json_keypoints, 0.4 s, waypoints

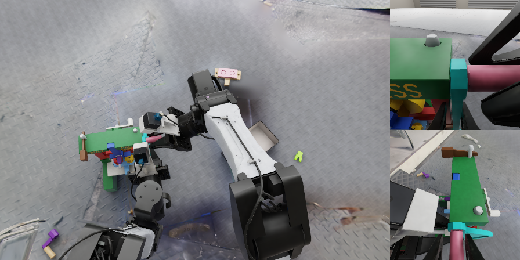R 405 -24 236, 9 85 -51, 99 -10 1, 29. L 412 0 169, 97 -11 -22, -12 -99 0, 20. Camera 165 -64 875, 34 -10 -93, -29 -96 0
{"right": {"points": [394.3, -126.7, 297.2, 381.0, -21.7, 235.6, 429.7, -26.8, 235.8]}, "left": {"points": [295.7, 13.2, 195.7, 409.7, -20.2, 169.3, 414.3, 19.3, 169.3]}}

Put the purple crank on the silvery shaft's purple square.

{"right": {"points": [389.5, -165.3, 317.2, 378.1, -60.1, 255.5, 426.7, -66.2, 255.7]}, "left": {"points": [252.0, 22.7, 210.5, 365.5, -12.1, 184.0, 370.8, 28.2, 184.7]}}
